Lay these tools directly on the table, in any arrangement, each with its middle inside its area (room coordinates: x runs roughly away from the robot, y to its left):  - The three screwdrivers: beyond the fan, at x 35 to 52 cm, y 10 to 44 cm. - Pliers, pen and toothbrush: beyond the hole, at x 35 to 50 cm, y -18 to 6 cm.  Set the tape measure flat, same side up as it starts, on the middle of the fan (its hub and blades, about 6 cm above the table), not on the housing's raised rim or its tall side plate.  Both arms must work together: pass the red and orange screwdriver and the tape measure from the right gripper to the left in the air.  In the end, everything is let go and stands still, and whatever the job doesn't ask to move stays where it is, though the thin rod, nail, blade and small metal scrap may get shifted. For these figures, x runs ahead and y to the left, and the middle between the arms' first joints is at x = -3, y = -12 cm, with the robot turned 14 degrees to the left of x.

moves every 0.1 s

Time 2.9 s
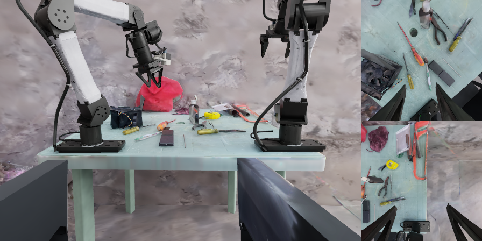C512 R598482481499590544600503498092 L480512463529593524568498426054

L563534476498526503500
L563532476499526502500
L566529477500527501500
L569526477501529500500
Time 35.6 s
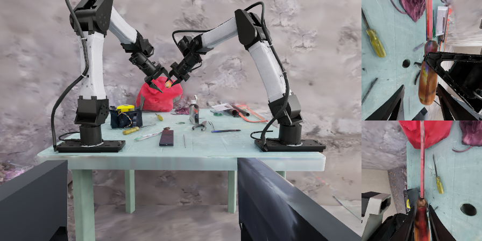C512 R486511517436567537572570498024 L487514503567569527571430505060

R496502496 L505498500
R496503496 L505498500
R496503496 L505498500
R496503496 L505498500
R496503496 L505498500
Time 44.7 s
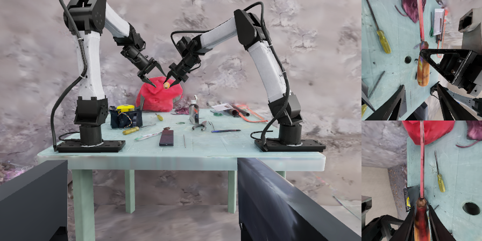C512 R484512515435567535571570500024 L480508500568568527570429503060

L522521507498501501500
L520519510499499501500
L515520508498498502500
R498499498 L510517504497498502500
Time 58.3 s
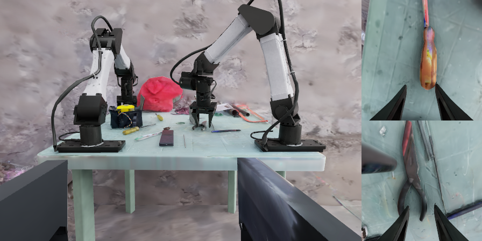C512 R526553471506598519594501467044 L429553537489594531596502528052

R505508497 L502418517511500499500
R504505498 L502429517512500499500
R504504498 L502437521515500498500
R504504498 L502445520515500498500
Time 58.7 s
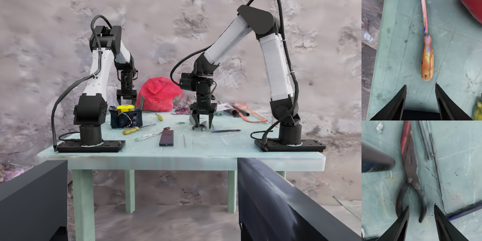C512 R526554471506598518595500468044 L429545537488595529596503528052

R504504499 L503449517514500498500
R504503499 L503449517514500498500
R503502500 L503449518514500498500
R502501500 L503454515513500498500
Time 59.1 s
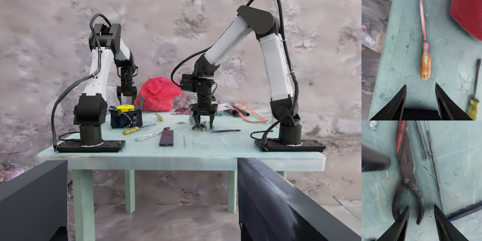C512 R527555471507598518595500468044 L429538540489593535596501528052

L502468509509500499500
L502485504504500499500
L501500502
L501505500
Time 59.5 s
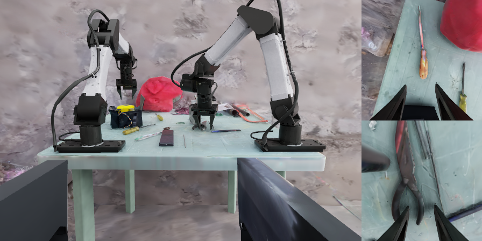C512 R527555471507598518595499468044 L429531541489591541596499528052

L501505500
L501505500
L501505500
L500505500
L500505500
L500505500
L500504500
L500504500
L500504500
L500504500
L500504500
L500504500
L500503500
hold
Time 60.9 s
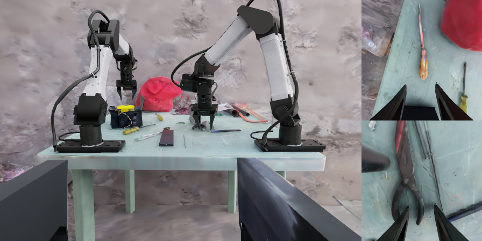C512 R527555471507598518595499468044 L429532541489591540596499528052

hold
hold
R500500500501501500460
R500500500501500500460
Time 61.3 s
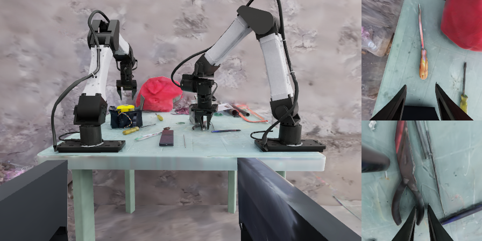C512 R527555471507598518595500468019 L429532541489591540596499528052

R500500500500500500481
R500500500500500500488
R500500500500500500488
R500500500500500500488
R496485504502500502490 L497499482498503500500
R492471508503500503490 L495498465495506500500
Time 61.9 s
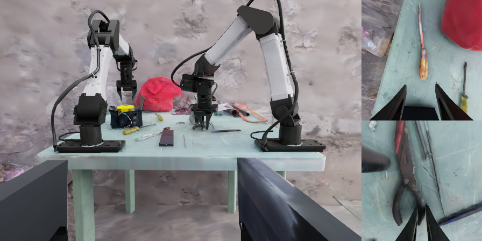C512 R528555470507598517595499468013 L430534540489592538596500527052

R500462513504496504490 L494487442494512500500
R506454520505492506490 L493467433498516500500
R528457528504482505490 L492457428501520500500
R546465532502473503490 L495461426501522500500
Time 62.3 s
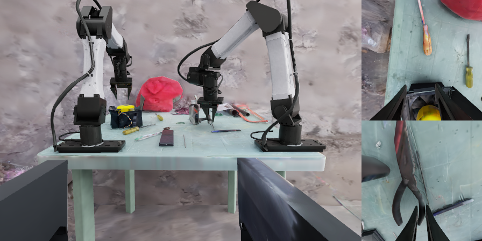C512 R533548473506599516596499471013 L429529522494593535599500516052

R550472547502463502490 L497476422499523500500
R546478556502455500490 L499487421498524500500
R532483566503450501490 L501495420498525499500
R519484576504447502490 L504499421499525499500
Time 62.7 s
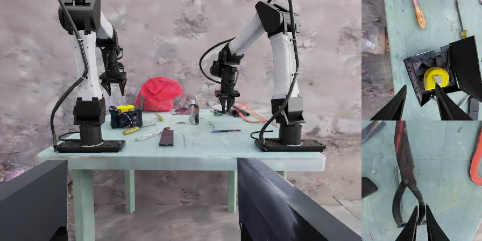C512 R553542494500599516600499506013 L429522494503594534600499492052

R513491577504447501490 L512507422499526499500
R512495576504448501490 L519514424500527499500
R509501573504451502490 L526523428500525499500
R508506571505453503490 L532529432500524499500
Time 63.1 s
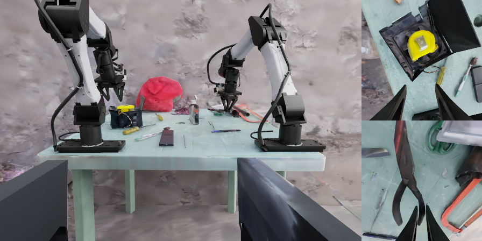C512 R560545518494599514587499549013 L436526471512594533595499469052

R502511551505464504490 L536536438499522499500
R497514533505474504490 L535542442498519499500
R492514514503484504490 L526540463500512499500
R490513507502490504490 L517534483502505499500
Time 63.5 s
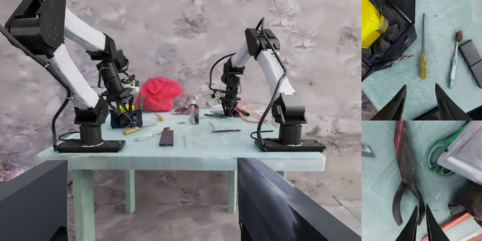C512 R562553526491599512573499569013 L448537456521593531585498448052

R492506503501495504490 L506522493
R493504500500497504490 L499514493
R493502500500498504490 L496509494
R493502500500498504490 L497507495
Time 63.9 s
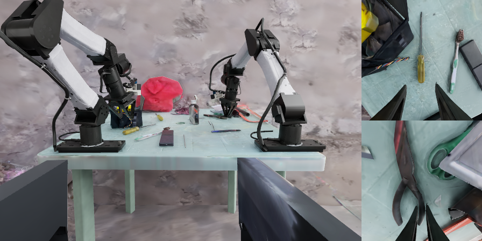C512 R561554526489599513571498570013 L450540456521592532585498448052

R494501500499498503490 L497507495
R495501500499498503490 L497507495
R495501500499499503490 L498506496
R496500501 L499503497
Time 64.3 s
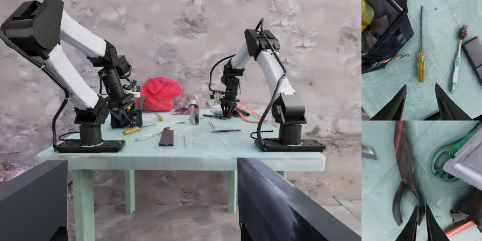C512 R560554526487598512571500571013 L449542455520593531586498449052

R498499501
R499499502
R500498503
R500498503
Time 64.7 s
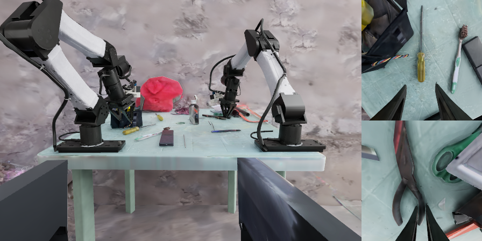C512 R560555526486598511570502571013 L449542454520593531586499449052

R500498503
R501498502
R501499502
R501498502
R501498501
R501498501
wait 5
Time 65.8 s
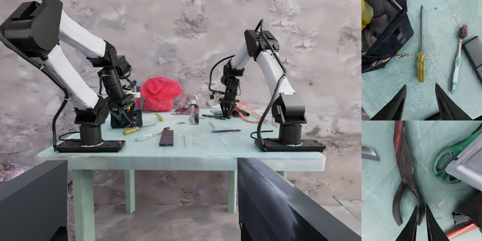C512 R560555526486598511570502571013 L449542454520593531586499449052

R500499501501500500534 L501509502
R500499501501500500534 L502518505498500501500
R500499501501500500523 L502525505
L502529504
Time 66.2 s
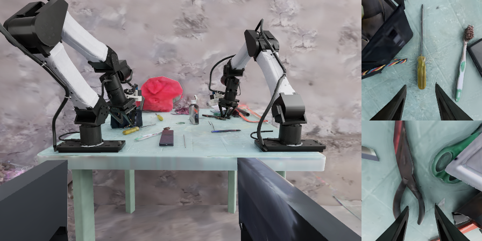C512 R560555526486598511570502571046 L450547457521592532586499448052

R500484505503500500500 L501524502
R499469509505500500500 L500518501
R498459505505498501500 L500514502500500500500
R498456498505497501500 L501511504
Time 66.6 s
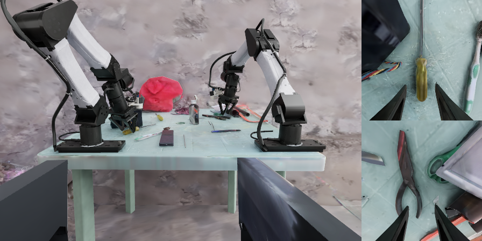C512 R560549527486598513570501571046 L450554458520593531585499448052

R496456476502490503500 L500507502
R493456458500484505500 L500504500
R491465450499481507500
R489478451497480508500
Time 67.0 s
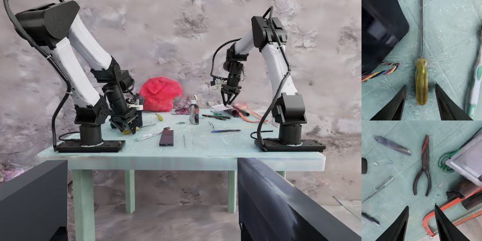C512 R559537519483598512562501578046 L450555458520593531585499448052

R490492466497485506500
R493500478497491504500
R495502486497495503500
R496500488498497503500
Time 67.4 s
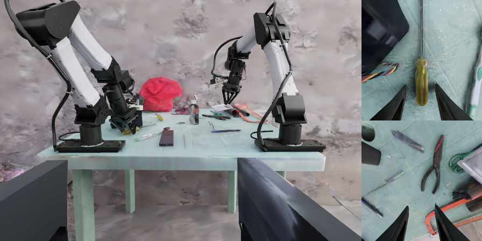C512 R558535513479597509553504585046 L450555458520593531585499448052

R496499489498498502500
R496499489498499502500
R497499492
R497498495
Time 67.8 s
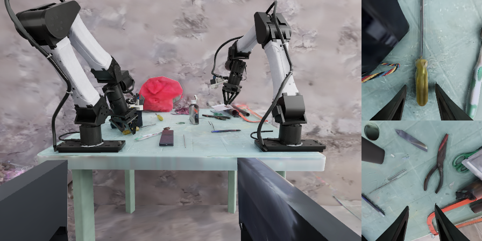C512 R558535511477597507552506585046 L450555458520593531585499448053

R498499497
hold
hold
hold
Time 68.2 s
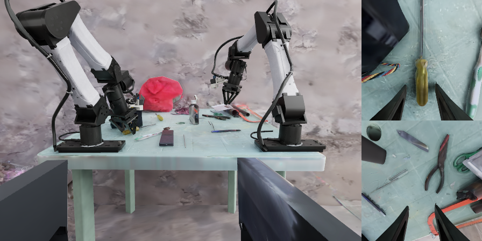C512 R558535510477597507552507585046 L450555458520593531585499448053

hold
hold
R500500500500500500495 L500500500501500500460
R500500500500500500495 L500500500501499500460
L500500499500500500474
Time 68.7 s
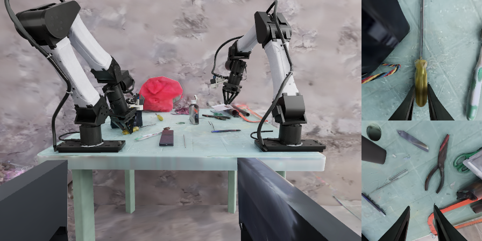C512 R558535510477597507552507585042 L450555458520593531586499448022

L500500499500500500484
L499500499500500500484
L499500499500500500484
R498501484502493502500 L502485504502500499490
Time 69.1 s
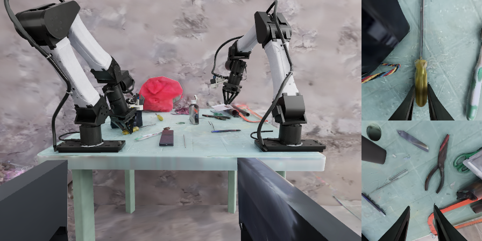C512 R558535509476597506551507586042 L450555458520593531586499448022

R496501468504486505500 L504470508504500498490
R492499449506477509500 L512456506505499497490
R489498439508470512500 L521447506507499497490
R486499431508465514500 L534439497506497496490
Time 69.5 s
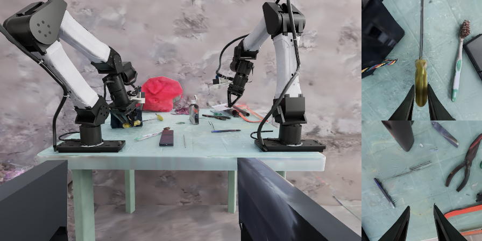C512 R557535490468595504531507595042 L454546454521593529583499445022

R485501430508463516500 L542435488505494496490
R483505432507463517500 L547435485504490496490
R482509434506463517500 L547438485504486496490
R483517454505472514500 L542440495503483496490
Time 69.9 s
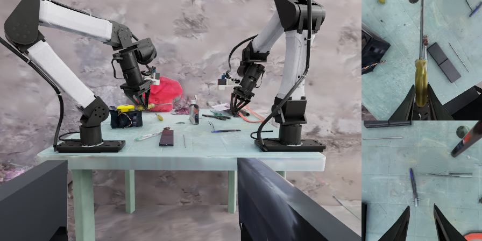C512 R555537468455589495499505600042 L468529446523593528580498441022

R484523472504480511500 L538442504503482496490
R488518488502489507500 L520450533504482495490
R492509493500494504500 L504458554505483495490
R494504498499497502500 L485472571504486498490
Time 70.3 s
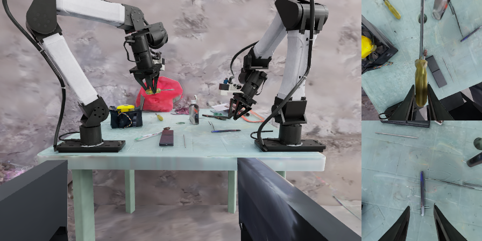C512 R552542461449586491484501599042 L475516452518593532590497457022

R495503499 L478481574503493500490
R496503500 L476486575502497500490
R497503500 L477485576503500499490
R497503500 L477485577503501499490
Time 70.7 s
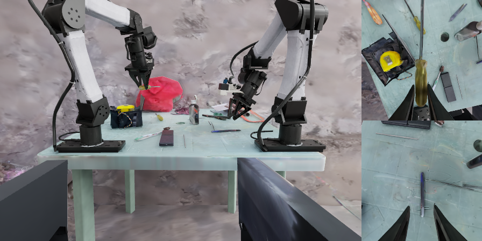C512 R552542461449585491483501599042 L464514476510594534596500472022

R498503500 L477485577503500498490
R499502500 L475486577504498498490
L473487578504496498490
L470489578504494499490
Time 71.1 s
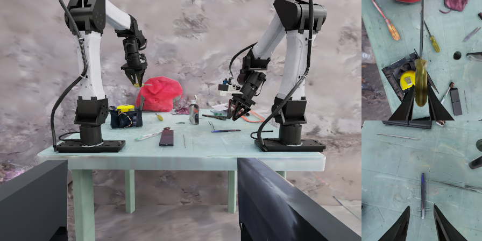C512 R551543460448585489483502598042 L453512500508594534598499479022

L468491577504491499490
L463503571504490499490
L458513565503488499490
L454531555502489499490
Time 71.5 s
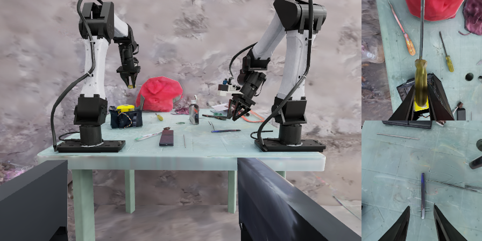C512 R551543460448585489483502598042 L441515522504593535600500491022

L452544547501489499490
L452551538500490499490
L452555533500491500490
L455558528500492500490
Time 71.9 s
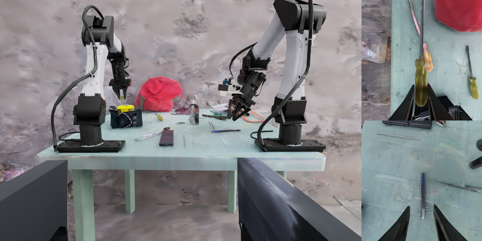C512 R551543460448585489483502598042 L425531536499593538600499505022

L458562523499493499490
L469555514497495499490
L479546508497498499490
L491532504
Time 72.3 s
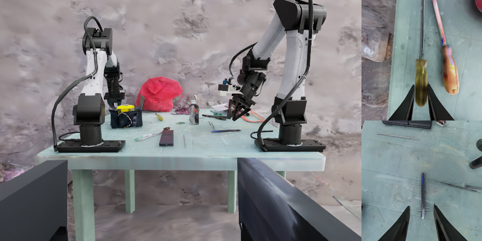C512 R551543460448585489483502598042 L415550542496593537599499512022

L498524503
L498516501
L498512501
L498509502
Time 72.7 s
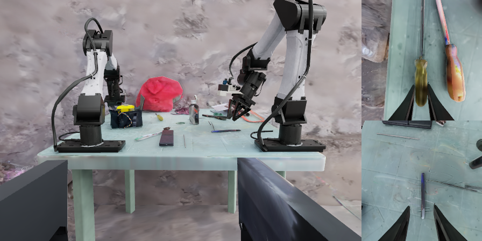C512 R551543460448585489483502598042 L415552542496593537599499512022

L498508502
L498508502
L497508502
L498507501
L497503502
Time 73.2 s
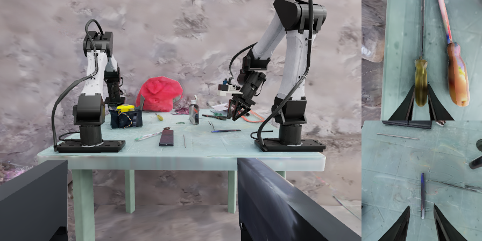C512 R551543461448585489483502598042 L415555542497593536599499511022

L497499502
L497499501
L497499501
L498499501
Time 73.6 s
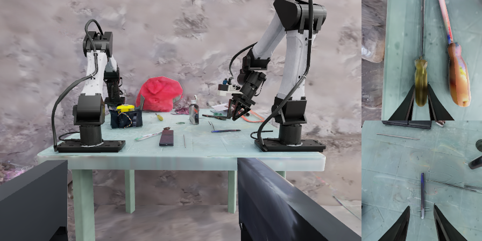C512 R551542461448585489483502598042 L415555542497593536599499511022

L499499501
hold
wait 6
R497509498 L500499501501500500535
R495517497499499500500 L500499501501500500535
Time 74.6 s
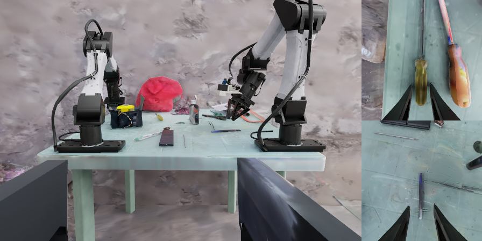C512 R550543462448585491482499598042 L414555542497593537599499511044

R494525493497499500500 L500500500500500500524
R495532486494500499500
R496528485494501499500 L499482503502500501500
R497522485494502499500 L499464508504500501500
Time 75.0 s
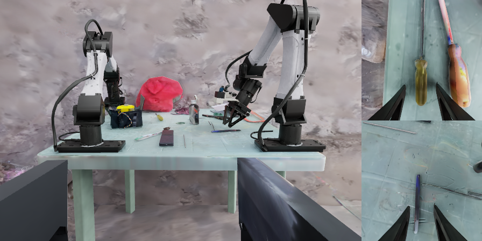C512 R548550463448585491479498598042 L414554542497593536599499511056

R498518489495502499500 L499450508504500501500
R498516491495502499500 L499440510505500501500
R500513490495502499500 L499438504504500501500
R502510488495503499500 L499436501504500501500
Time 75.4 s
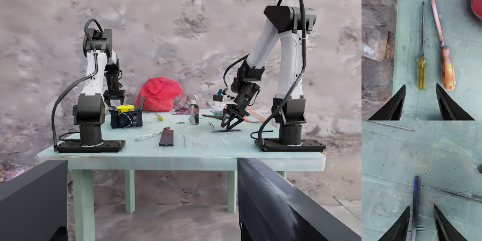C512 R546553463448585491479498598042 L414546542498595533599499511056

R503508488495502499500 L499447501505500501500
R503507488495502499500 L499459505507500501500
R503506489496502499500 L499469504506500501500
R503506489496502499500 L499475502505500501500
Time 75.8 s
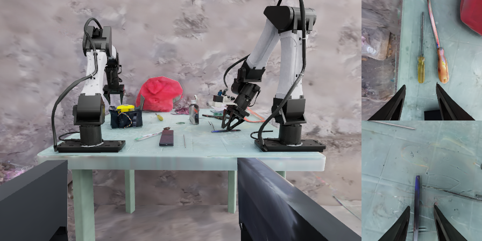C512 R546554462448585490480499598042 L414538542498595532599499511056

R502505491497502499500 L499475502505500501500
R501502495 L499476502505500501500
L499477502505500501500
L499482502504500501500
